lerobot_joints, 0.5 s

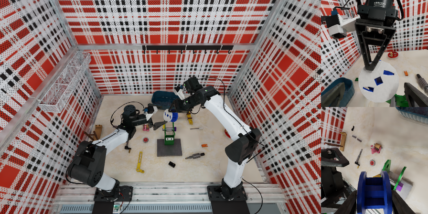R joints 28 108 116 -67 -27 19, 366 -24 273, 19 62 -76, 35 -76 -54, 47. L joints -19 88 48 36 53 17, 341 39 270, 31 -95 -2, -93 -30 -23, 90. Camera -125 52 895, 64 0 -77, -1 -100 0
{"right_j1.pos": 28.0, "right_j2.pos": 108.0, "right_j3.pos": 115.9, "right_j4.pos": -66.9, "right_j5.pos": -26.6, "right_j6.pos": 18.5, "right_grip.pos": 51, "left_j1.pos": -19.2, "left_j2.pos": 87.6, "left_j3.pos": 48.1, "left_j4.pos": 35.7, "left_j5.pos": 52.8, "left_j6.pos": 17.3, "left_grip.pos": 99}

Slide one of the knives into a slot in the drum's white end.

{"right_j1.pos": 28.1, "right_j2.pos": 108.0, "right_j3.pos": 116.2, "right_j4.pos": -66.9, "right_j5.pos": -26.6, "right_j6.pos": 18.5, "right_grip.pos": 37, "left_j1.pos": -16.3, "left_j2.pos": 84.9, "left_j3.pos": 45.1, "left_j4.pos": 32.8, "left_j5.pos": 56.2, "left_j6.pos": 18.2, "left_grip.pos": 100}
